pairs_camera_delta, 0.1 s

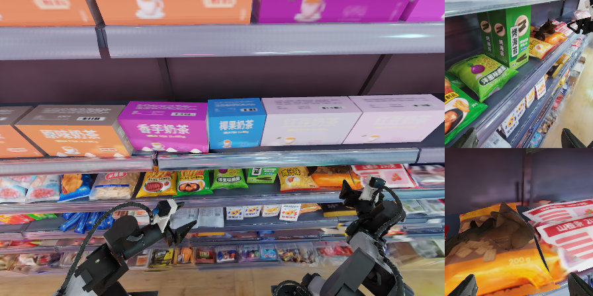R 516 143 699, 27 -60 75, 96 18 -20, 80. L -114 213 586, 78 -30 55, 61 57 -55, 75. Camera 731, 0 -69 -73

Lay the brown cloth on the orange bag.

R: position x=-7 y=+13 z=+0 rotation rx=-2.6 ry=-3.7 rz=-0.1 grip=-1 | L: position x=+0 y=+0 z=+0 grip=+1
